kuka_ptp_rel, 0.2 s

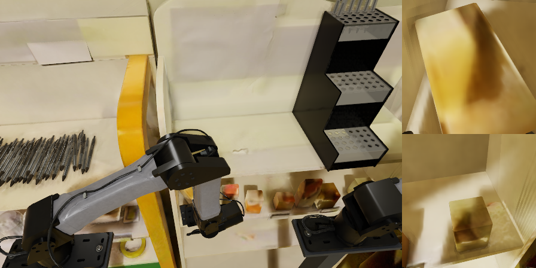R joints -93 150 39 38 -64 -72, 142 -575 -144, 89 -18 -42, -20 -98 0, 92. L joints -72 165 76 5 -50 -80, 235 11 -245, 75 17 -64, 18 -98 -4, 83. Camera -218 19 540, 72 -4 -69, -7 -100 -1

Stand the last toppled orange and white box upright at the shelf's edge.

R: GRIP(92.0)
L: PTP_REL {A1 -0.05, A2 -0.02, A3 0.03, A4 0.02, A5 -0.03, A6 -0.12}
L: GRIP(83.8)
